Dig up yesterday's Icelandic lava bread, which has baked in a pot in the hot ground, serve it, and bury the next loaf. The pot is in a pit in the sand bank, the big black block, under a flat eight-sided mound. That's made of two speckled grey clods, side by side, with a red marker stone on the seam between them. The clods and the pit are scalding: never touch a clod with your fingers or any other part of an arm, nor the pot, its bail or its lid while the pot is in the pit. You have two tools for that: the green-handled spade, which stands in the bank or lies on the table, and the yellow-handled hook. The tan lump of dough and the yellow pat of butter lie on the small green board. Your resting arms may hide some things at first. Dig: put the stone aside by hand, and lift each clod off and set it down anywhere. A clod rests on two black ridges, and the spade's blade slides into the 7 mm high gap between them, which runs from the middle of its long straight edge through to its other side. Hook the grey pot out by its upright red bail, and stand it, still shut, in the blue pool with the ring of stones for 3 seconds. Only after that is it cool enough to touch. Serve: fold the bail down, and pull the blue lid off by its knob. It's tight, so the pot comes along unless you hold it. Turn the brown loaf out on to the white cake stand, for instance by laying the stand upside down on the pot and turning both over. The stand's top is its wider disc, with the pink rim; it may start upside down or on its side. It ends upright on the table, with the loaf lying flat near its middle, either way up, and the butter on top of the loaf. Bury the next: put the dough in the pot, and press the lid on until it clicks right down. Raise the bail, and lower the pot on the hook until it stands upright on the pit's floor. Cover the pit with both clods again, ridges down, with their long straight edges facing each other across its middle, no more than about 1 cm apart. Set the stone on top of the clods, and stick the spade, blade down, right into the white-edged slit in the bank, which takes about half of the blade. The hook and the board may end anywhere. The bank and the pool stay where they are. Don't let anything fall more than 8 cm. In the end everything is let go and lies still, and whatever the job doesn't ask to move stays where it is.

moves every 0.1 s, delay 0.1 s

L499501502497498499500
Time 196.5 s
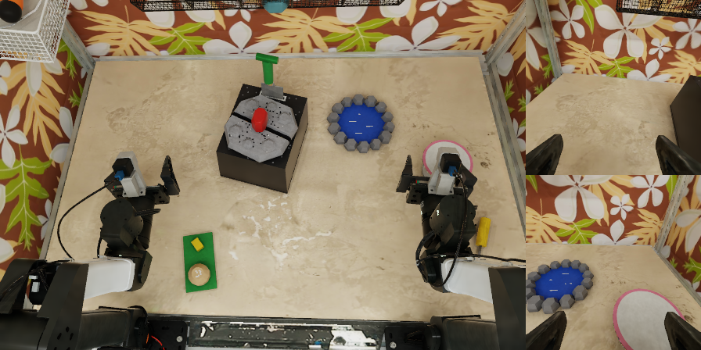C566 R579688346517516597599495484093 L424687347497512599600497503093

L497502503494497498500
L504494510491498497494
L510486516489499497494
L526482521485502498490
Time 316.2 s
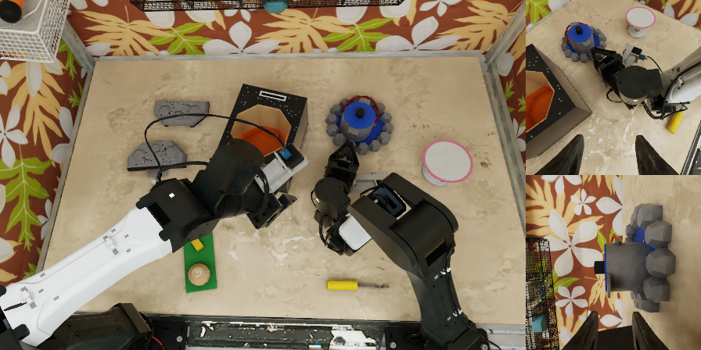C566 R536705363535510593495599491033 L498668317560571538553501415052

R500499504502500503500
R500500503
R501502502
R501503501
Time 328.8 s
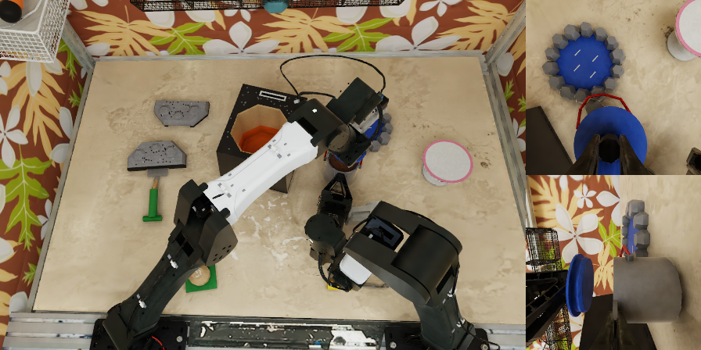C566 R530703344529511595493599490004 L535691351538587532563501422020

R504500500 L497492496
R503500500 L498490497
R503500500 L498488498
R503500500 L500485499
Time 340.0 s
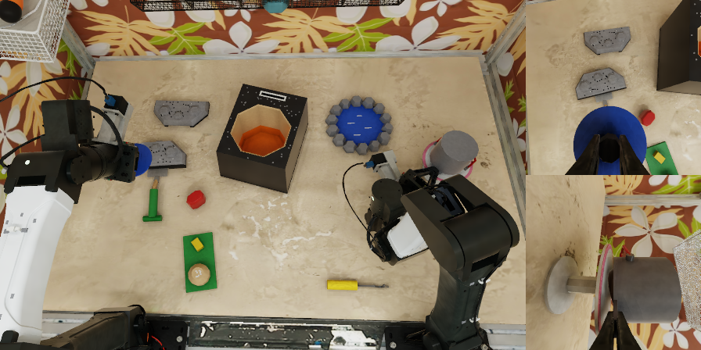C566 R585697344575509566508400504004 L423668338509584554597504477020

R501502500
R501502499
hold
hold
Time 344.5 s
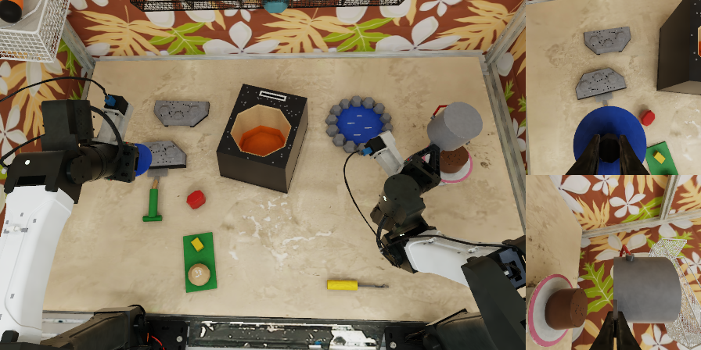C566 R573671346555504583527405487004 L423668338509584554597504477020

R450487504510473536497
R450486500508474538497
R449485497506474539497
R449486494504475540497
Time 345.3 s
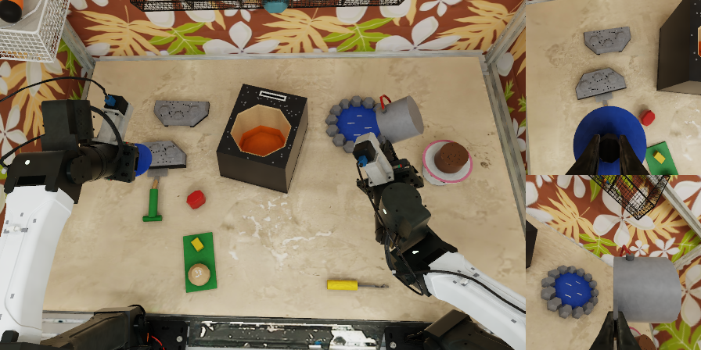C566 R548665345507513599583444501004 L423668338509584554597504477020

R452488480491476542497
R453487478488477541497
R454487476486477541497
R455486474484477540497
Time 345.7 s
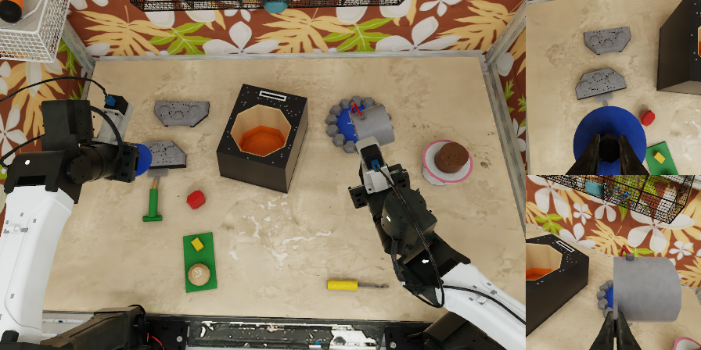C566 R533663339478518596596484525004 L423668338509584554597504477020

R456485472482477540497
R458485470480477539497
R459484469478477538497
R460481468477477537497
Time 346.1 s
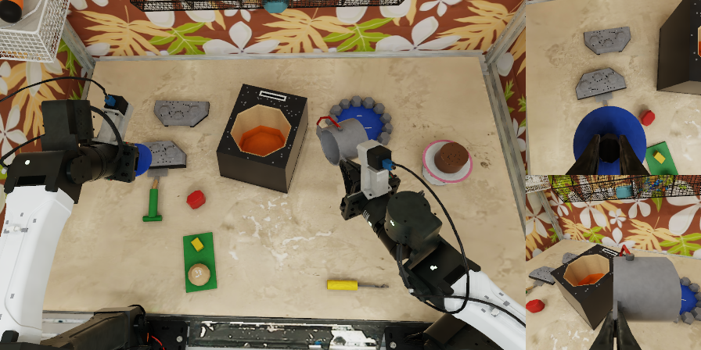C566 R523663333456521587590519540004 L423668338509584554597504477020

R461478468476477536497
R462476468474477534497
R464476468473477533497
R466474470473476531497
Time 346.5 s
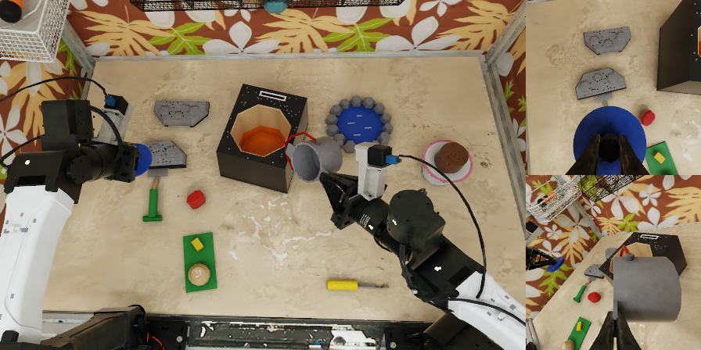C566 R510661324432522570566560545004 L423668338509584554597504477020

R468476472473476530497
R470480476471475527497
R473482479471475526497
R476486486470475524497
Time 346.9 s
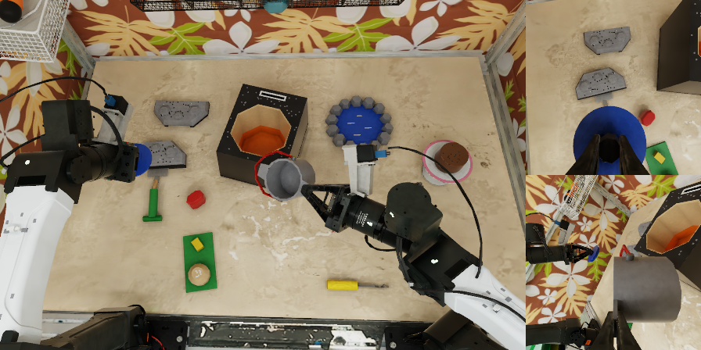C566 R501661318415521548540586532004 L423668338509584554597504477020

R478490490471474523497
R484503497475473521497
R489513502480472520497
R498528505490478517497
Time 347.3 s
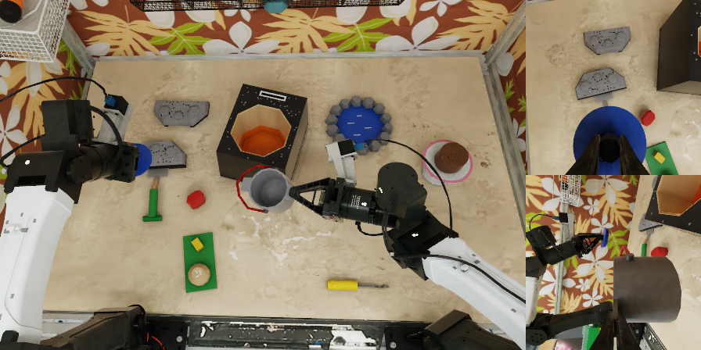C566 R496669319405517525519598506004 L423668338509584554597504477020

R505540504498484513497
R511542493504489510497
R513540487507493508497
R511532482506494505497
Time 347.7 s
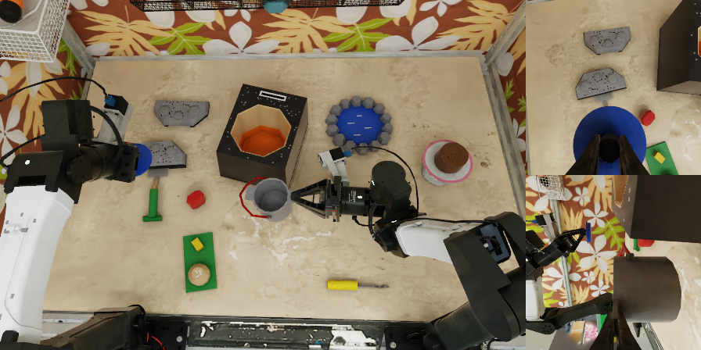C566 R498690320402513516512599496004 L423668338509584554597504477020

R508527482504495502497
R505516488504496500497
R503513493505497499497
R502514495503497499497
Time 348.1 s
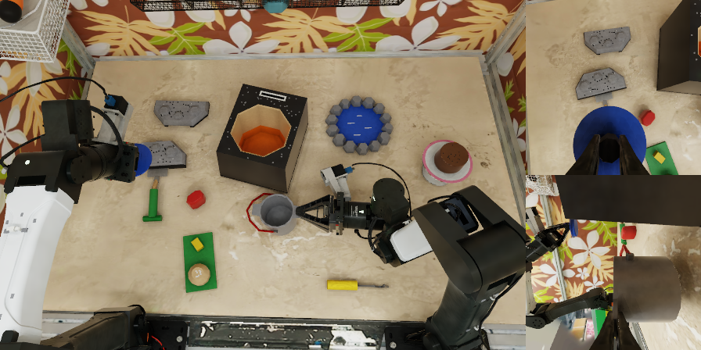C566 R500698317402513514513599496004 L423668338509584554597504477020

R502517495500497499497
R502513496
R501504497
R501502497
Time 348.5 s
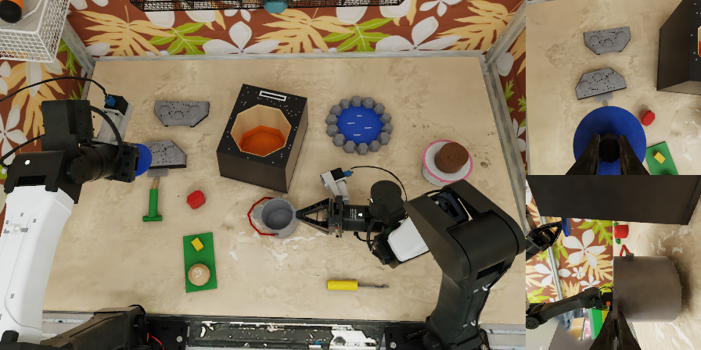C566 R500702317402515514514599495004 L423668338509584554597504477020

R501502497
R501502497
R501501497
R501501497
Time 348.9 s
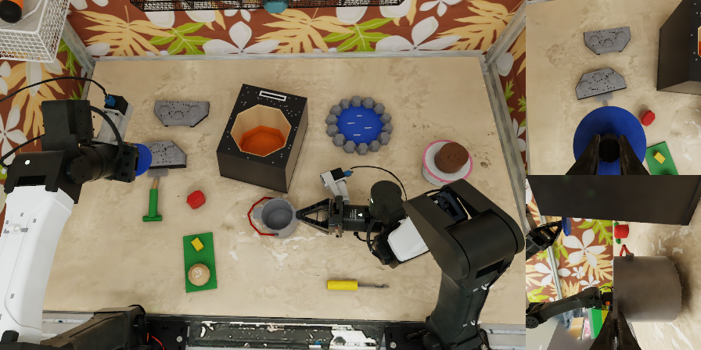C566 R500702317402514514514599496004 L423668338509584554597504477020

R501501497
R501501498
R500501498
hold
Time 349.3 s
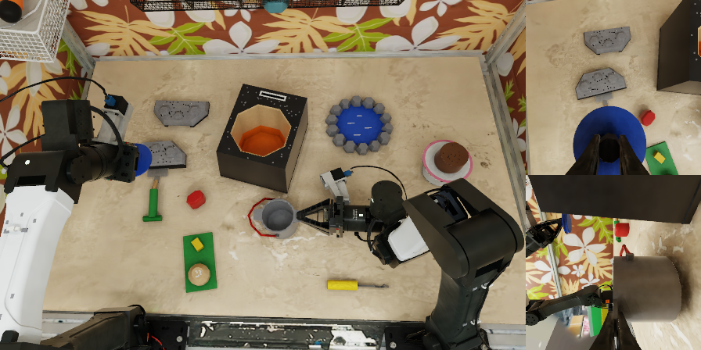C566 R500702316402514512514599497004 L423668338509584554597504477020

hold
hold
R500501499499500499533
R500501499499500500533
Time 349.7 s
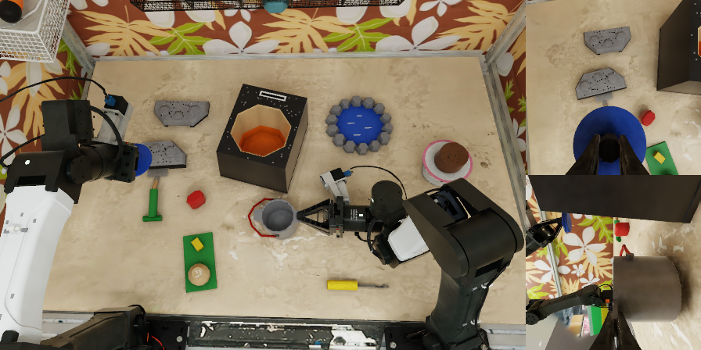C566 R500702316402514512514599497012 L423668338509584553597504477020

R500501500499500500524
hold
hold
hold
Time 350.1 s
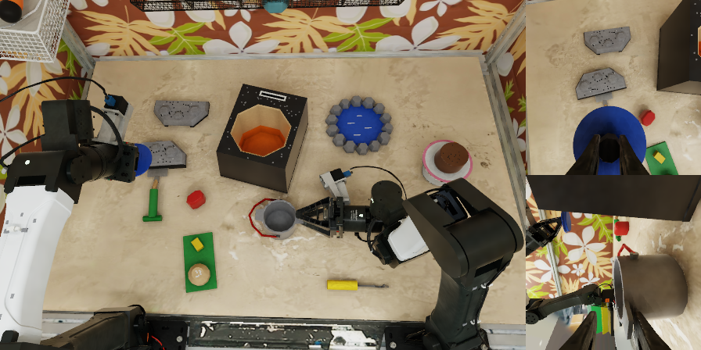C566 R500702316402514512514599497035 L423668338509584553597504477020

R512499494500497500500
R523499488500494500500
R531493489498496499500
R531485490497498499500
R523477493497499497500
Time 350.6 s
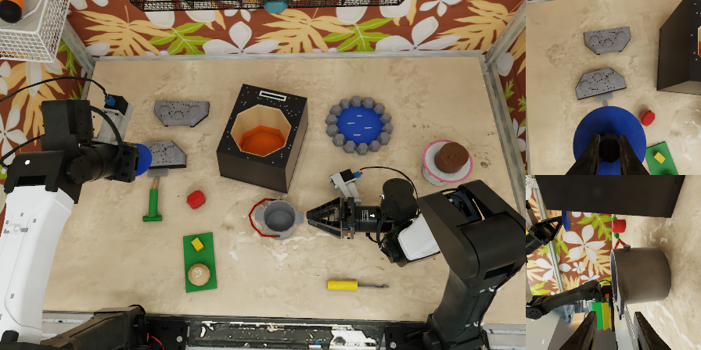C566 R508701315402514511514599496035 L423668338509584553597504477020

R517477494495500496500
R507483495493501491510
R500488498493502488510
R488495498494502481512
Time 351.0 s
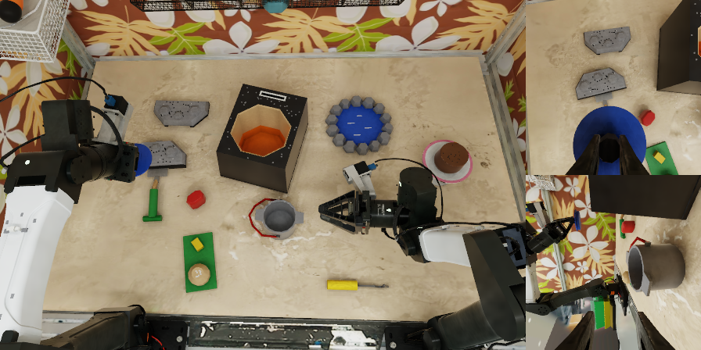C566 R512692315402517512517598497042 L423668338509584553597504477020

R479501496495502475507
R467509491498499466511
R464515490501498460507
R460519488506495456510
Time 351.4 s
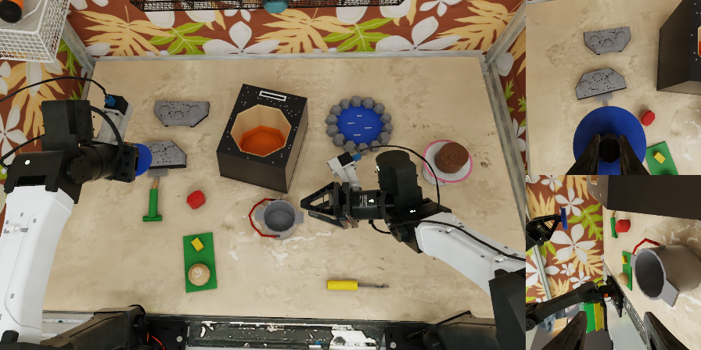C566 R500688315409540508540591500057 L423668338509584553597504477020

R461521487510493454507
R461526485513491454509
R464528483516489455506
R467528479519487457508
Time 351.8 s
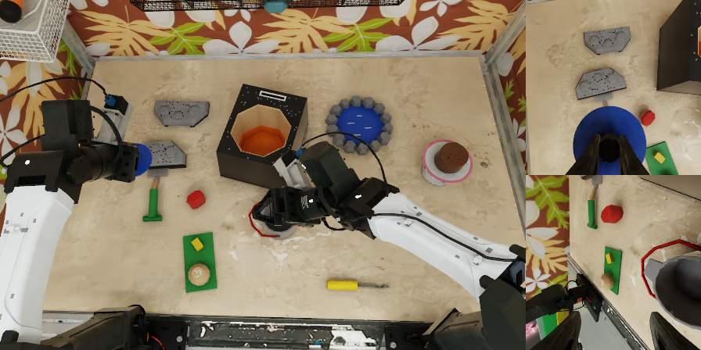C566 R483689311426567504566573516067 L423668338509584553597504477020

R469526478521486460505
R471525475524484462500
R472525473526483464500
R470526471528483467500
